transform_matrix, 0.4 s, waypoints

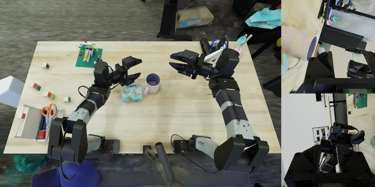R 353 -102 315, 43 90 -12, -9 -9 -99, 35. L 378 49 209, 55 -81 -22, 29 -7 95, 71. Camera -14 35 863, 36 0 -93, 0 -100 0
right matrix: 0.899 -0.086 0.429 0.353 -0.436 -0.088 0.896 -0.102 -0.039 -0.992 -0.117 0.315; gripper: 0.035
left matrix: 0.786 0.289 0.547 0.378 0.587 -0.068 -0.807 0.049 -0.196 0.955 -0.223 0.209; gripper: 0.071

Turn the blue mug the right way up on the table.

right matrix: 0.899 -0.092 0.428 0.352 -0.436 -0.084 0.896 -0.102 -0.047 -0.992 -0.115 0.315
left matrix: 0.503 0.758 0.415 0.336 0.678 -0.048 -0.734 0.093 -0.537 0.650 -0.538 0.174; gripper: 0.075
